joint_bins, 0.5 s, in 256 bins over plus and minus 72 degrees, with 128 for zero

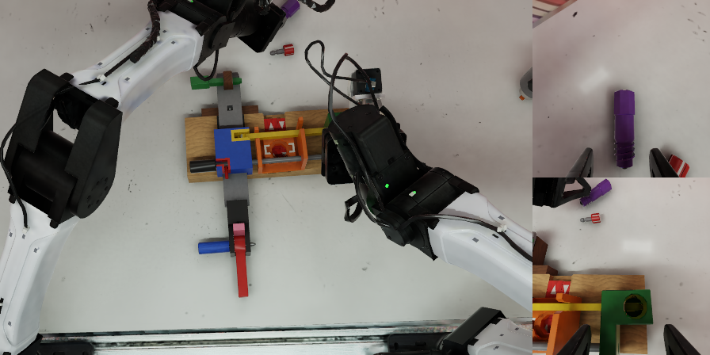R joints 36 76 39 -14 20 24, 305 -156 101, 69 6 -72, 8 -100 -1, 59. L joints -32 142 115 -19 8 9, 534 -51 50, 51 -48 -72, -68 -73 0, 42. Camera 0 0 854, 31 -5 -95, -3 -100 4

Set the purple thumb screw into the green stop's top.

128 128 128 128 128 128 165 128 135 136 128 128 128 118
